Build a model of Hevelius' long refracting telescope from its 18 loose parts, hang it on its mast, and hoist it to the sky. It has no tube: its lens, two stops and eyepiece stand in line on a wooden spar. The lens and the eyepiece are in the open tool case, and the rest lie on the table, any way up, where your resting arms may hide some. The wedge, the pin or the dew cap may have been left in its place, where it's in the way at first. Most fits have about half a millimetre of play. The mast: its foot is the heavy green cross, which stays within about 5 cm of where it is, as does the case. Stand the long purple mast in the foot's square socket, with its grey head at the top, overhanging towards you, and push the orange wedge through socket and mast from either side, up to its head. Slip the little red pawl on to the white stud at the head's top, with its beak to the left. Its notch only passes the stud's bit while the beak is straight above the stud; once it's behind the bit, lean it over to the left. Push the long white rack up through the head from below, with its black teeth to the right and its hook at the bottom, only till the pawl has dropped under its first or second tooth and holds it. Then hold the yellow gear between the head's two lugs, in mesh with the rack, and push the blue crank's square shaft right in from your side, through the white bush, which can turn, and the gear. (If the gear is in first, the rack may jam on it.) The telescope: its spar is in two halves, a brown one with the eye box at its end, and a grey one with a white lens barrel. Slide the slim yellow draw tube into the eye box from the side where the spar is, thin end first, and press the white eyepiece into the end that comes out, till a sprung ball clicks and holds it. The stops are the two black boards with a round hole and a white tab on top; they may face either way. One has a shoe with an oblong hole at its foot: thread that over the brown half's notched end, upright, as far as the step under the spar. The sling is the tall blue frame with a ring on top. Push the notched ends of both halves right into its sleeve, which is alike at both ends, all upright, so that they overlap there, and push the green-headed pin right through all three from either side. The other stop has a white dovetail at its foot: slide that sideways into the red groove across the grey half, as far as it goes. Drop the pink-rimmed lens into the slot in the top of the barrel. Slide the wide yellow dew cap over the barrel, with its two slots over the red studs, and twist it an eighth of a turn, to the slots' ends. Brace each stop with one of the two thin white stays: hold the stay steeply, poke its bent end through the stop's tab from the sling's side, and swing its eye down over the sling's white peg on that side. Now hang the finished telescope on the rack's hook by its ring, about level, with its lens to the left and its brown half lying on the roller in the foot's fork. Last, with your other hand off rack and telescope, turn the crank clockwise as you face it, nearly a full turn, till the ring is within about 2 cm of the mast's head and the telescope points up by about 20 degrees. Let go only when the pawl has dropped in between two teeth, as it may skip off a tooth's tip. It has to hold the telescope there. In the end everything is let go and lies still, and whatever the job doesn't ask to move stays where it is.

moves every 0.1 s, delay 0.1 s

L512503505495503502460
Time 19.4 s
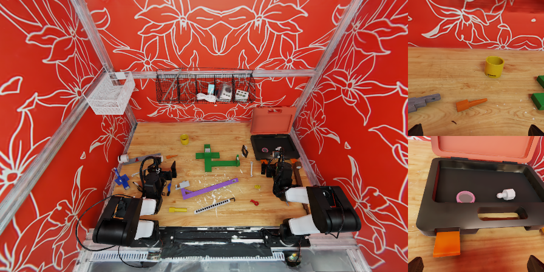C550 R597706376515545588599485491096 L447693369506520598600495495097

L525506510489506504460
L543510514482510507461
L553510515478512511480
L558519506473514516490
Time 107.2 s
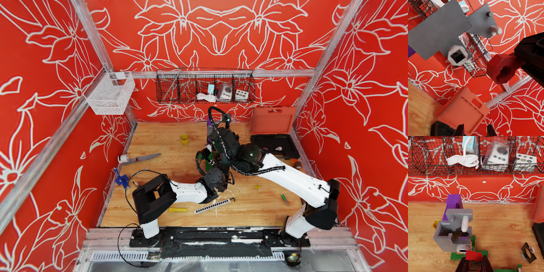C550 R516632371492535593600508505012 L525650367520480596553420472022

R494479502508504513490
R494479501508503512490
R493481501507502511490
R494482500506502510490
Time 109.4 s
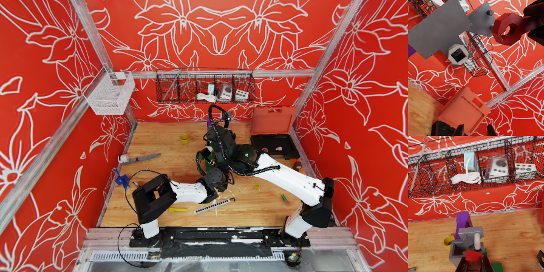C550 R514629372494527596599516502012 L525650367520481596553420473022

R507491508505503499490
R506492508504503500490
R506493508503502500490
R506494508502502500490
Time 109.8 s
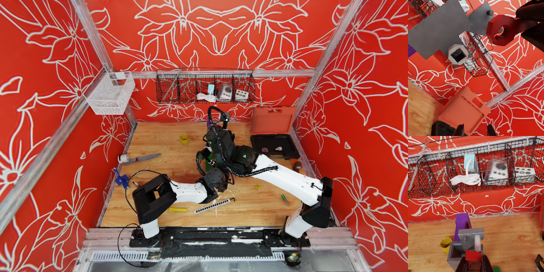C550 R514628373494524597599515502012 L525650367520481596553420473022

R506496507
R504497505
R503497504
R503497504
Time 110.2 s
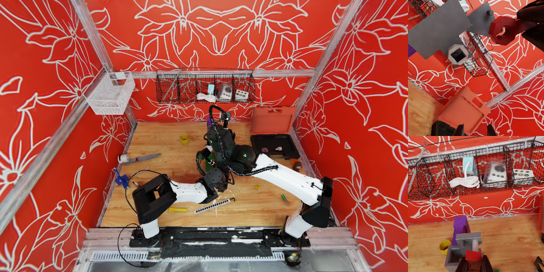C550 R515628374495523597599515502012 L525650367520481596553420473022

R503497504
R503497504
R502498502
R501498501
hold
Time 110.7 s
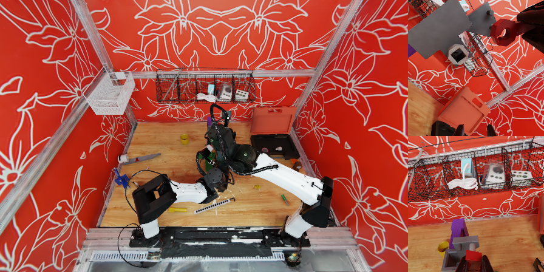C550 R516627375496523597599515501012 L525650367520481596553420473022

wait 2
R500499502
R500499504
R500499507
R499499508
R497499509
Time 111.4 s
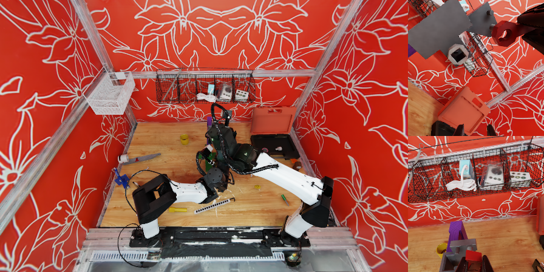C550 R517626376497522597599515500012 L525650367520481596553420473022

R495501509
R493504509
R493505509
R494505510
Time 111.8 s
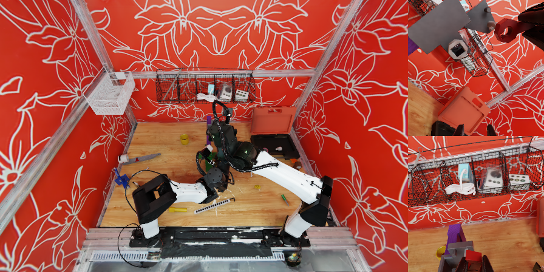C550 R517626378497522598599515500012 L525650367520481596553420473022

R494505511
R495505511
R495505510
R495505510
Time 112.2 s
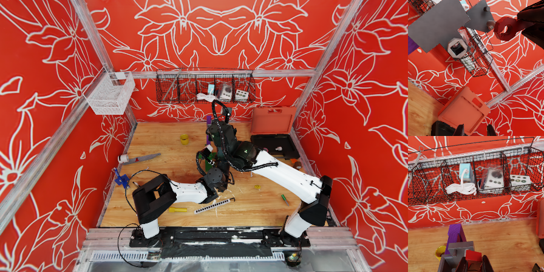C550 R517625378497522597599514500012 L525650367520481596553420473022

R496505510
R496505510
R496506508
R495506505
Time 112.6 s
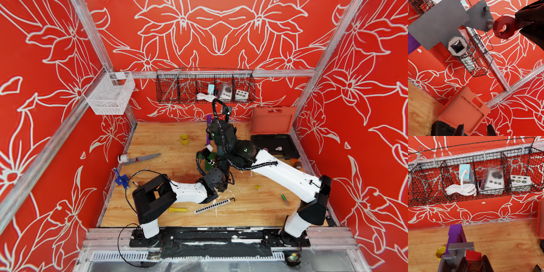C550 R516625380496522597599515500012 L525650367520481596553420473022

R496506503
R497505502
R499504501
R504499498
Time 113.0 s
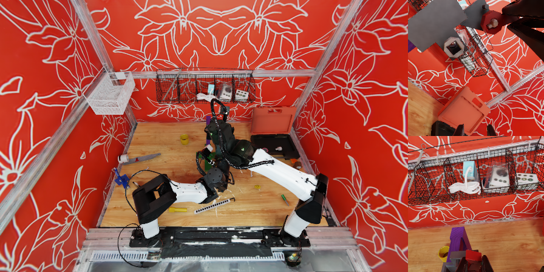C550 R515627382495522597599516501012 L525650367520481596553420473022

R502499493
R502499493
R502499493
R503499494
R504500495
R504500495
R504500496
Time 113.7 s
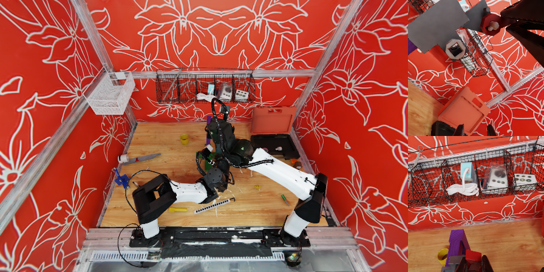C550 R515627382496522597599515501012 L525650367520481596553420473022

R504499497
R503499499
R503499499
R503499500
